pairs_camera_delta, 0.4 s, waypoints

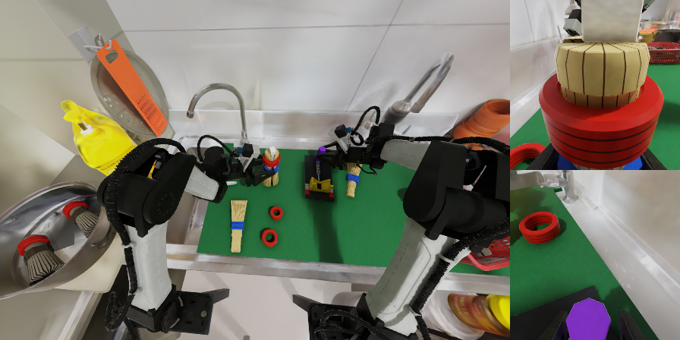R 257 -68 637, -76 -15 64, 53 -71 47, 41. L 51 -13 565, 99 -14 9, 17 81 -56, 55. Camera 556, -3 -56 -83

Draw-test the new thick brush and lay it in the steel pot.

R: position x=-2 y=-2 z=-3 rotation rx=+0.5 ry=-0.4 rz=-0.4 grip=-41 | L: position x=+3 y=+0 z=-3 rotation rx=+0.5 ry=+0.7 rz=+0.2 grip=-54
